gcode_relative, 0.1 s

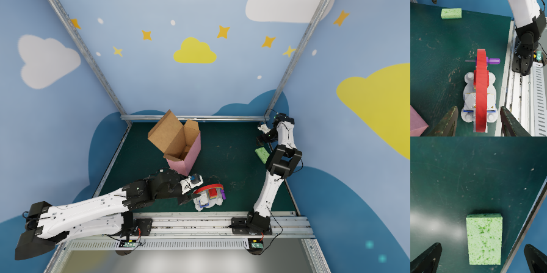R 465 -475 101, 18 7 -98, 31 -95 -1, 91. L 126 -30 202, 21 -78 -60, -96 -27 2, 50. Camera -52 -56 800, 63 -2 -78, -1 -100 2

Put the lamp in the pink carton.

T1 G91 G1 X-0.4 Y0.2 Z-0.1 A0.0 B0.0 C0.0 S92.2
T2 G91 G1 X0.1 Y0.0 Z-0.8 A0.0 B0.2 C-0.1 S50.0
